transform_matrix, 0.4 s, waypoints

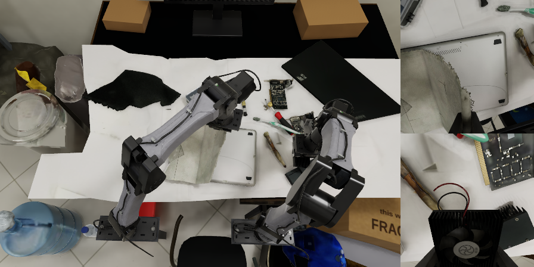R 257 -372 89, -1 1 -100, -8 -100 -1, 56. L 312 -96 183, 13 -15 -98, -24 -96 12, 9. Camera -41 -26 899, 41 2 -91, 3 -100 -1
right matrix: 0.997 -0.082 -0.006 0.257 -0.082 -0.997 0.009 -0.372 -0.007 -0.009 -1.000 0.089; gripper: 0.056
left matrix: 0.961 -0.243 0.135 0.312 -0.223 -0.963 -0.151 -0.096 0.166 0.115 -0.979 0.183; gripper: 0.009

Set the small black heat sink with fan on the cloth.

right gripper: 0.040
left matrix: 0.949 -0.270 0.164 0.324 -0.229 -0.946 -0.229 -0.185 0.216 0.180 -0.960 0.097; gripper: 0.000
